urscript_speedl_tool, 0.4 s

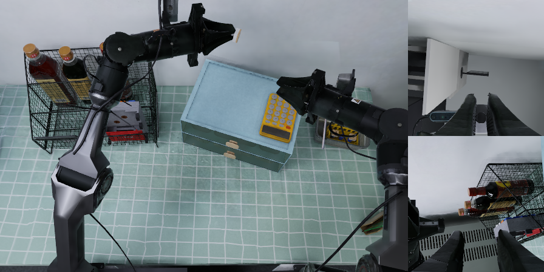R 180 546 376, -77 27 58, 21 96 -17, 23. L 54 474 460, 94 11 32, 9 -99 8, 6. Camera 937, 1 90 43, 100 -1 0

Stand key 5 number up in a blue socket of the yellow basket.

speedl(in_tool([-0.002, -0.089, 0.065, 0.34, -0.04, 0.10]), a=5) # right
rq_move(196) # right
speedl(in_tool([0.000, 0.000, 0.001, 0.00, 0.00, 0.00]), a=5) # left
rq_move(251) # left
